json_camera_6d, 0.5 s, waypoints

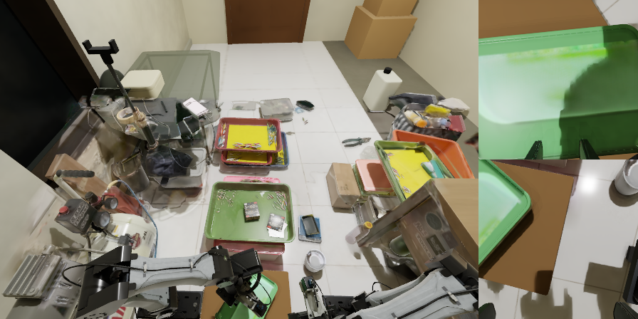R 195 461 594, -11 39 91, 99 -8 15, 92. L 4 443 671, 23 77 60, -63 59 -50, 30. Camera 1041, -3 -65 -76
{"right": {"position": [0.195, 0.461, 0.594], "rotation": [-0.129, -0.916, 0.379, 0.986, -0.078, 0.147], "gripper": 0.092}, "left": {"position": [0.004, 0.443, 0.671], "rotation": [0.739, 0.264, -0.620, -0.633, 0.587, -0.505], "gripper": 0.030}}

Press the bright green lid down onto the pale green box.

{"right": {"position": [0.213, 0.454, 0.603], "rotation": [-0.126, -0.922, 0.366, 0.989, -0.089, 0.116], "gripper": 0.092}, "left": {"position": [0.017, 0.449, 0.673], "rotation": [0.796, 0.325, -0.511, -0.585, 0.627, -0.514], "gripper": 0.020}}
